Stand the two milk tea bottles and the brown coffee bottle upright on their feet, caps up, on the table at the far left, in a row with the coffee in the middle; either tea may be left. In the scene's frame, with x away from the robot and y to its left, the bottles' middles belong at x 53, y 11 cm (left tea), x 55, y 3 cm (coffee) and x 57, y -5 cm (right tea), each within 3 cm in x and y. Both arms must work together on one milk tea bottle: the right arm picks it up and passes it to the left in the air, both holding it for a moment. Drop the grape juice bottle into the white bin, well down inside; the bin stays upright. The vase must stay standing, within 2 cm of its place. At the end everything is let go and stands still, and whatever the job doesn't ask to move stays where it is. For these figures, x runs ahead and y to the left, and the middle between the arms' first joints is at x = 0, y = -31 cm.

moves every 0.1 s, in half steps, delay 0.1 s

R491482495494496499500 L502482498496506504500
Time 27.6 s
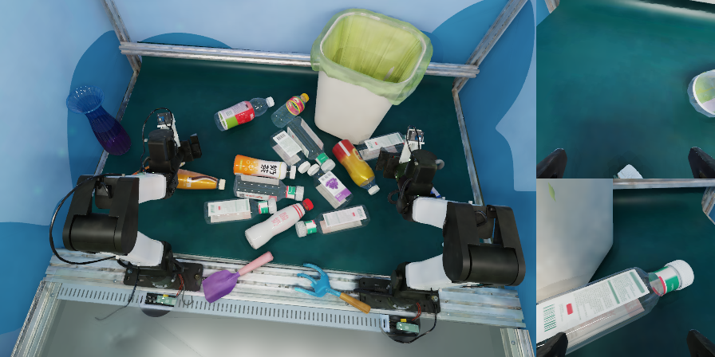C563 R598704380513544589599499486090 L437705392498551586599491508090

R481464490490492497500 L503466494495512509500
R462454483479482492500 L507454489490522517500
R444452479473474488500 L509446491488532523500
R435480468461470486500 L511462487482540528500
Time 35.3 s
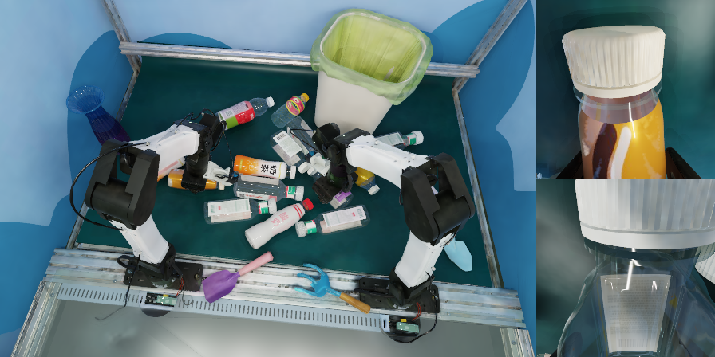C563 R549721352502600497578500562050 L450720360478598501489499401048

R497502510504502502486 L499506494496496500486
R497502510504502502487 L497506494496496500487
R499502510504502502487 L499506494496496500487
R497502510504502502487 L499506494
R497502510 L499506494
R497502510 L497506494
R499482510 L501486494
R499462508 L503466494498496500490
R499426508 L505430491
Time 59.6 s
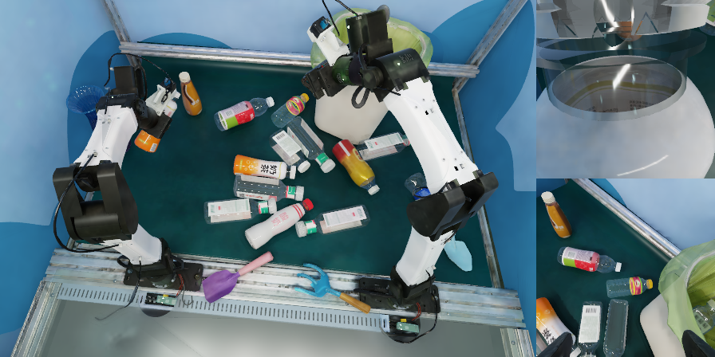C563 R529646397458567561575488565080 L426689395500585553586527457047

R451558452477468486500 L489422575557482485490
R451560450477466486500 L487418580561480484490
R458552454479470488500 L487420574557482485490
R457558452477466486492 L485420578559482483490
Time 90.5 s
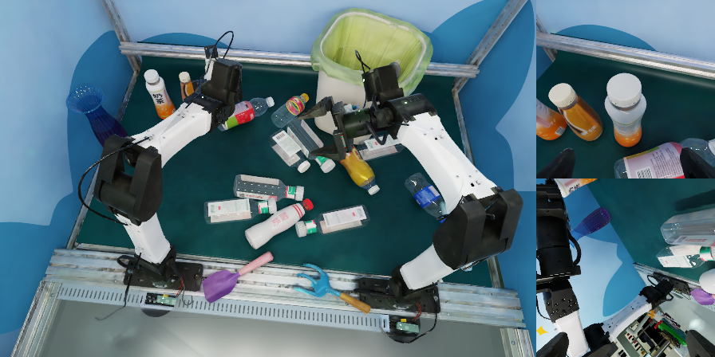C563 R523661362412547504538576447089 L465674417479551584597503523078

L499478488
L501482488
L501484490
L501484490
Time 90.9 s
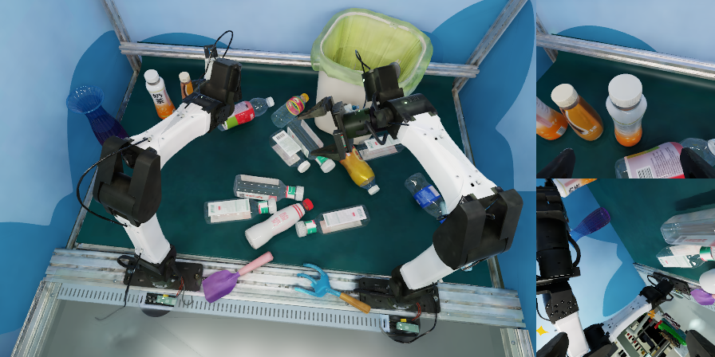C563 R523661362412547504538576447089 L465674417479550584597503523078

L501484490
L501484490
L501484490
L501484490
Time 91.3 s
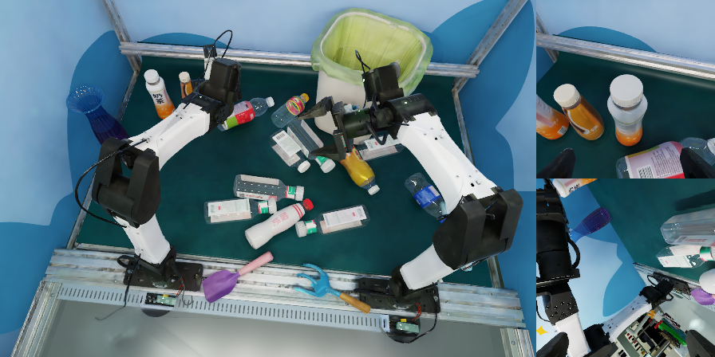C563 R523661362412547504538576447089 L465673417479550584597503523078

done
